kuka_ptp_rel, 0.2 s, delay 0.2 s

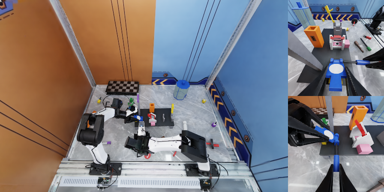R joints 77 115 74 -27 55 64, 227 77 85, 85 3 -52, 4 -100 0, 13. L joints -8 102 57 -25 63 67, 321 115 103, 5 -90 -43, -100 -6 2, 40. Camera -131 52 897, 64 1 -77, 1 -100 -1

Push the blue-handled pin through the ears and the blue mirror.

R: GRIP(0.0)
L: PTP_REL {A1 -0.01, A2 0.03, A3 0.19, A4 -0.11, A5 0.01, A6 -0.01}
L: GRIP(0.0)
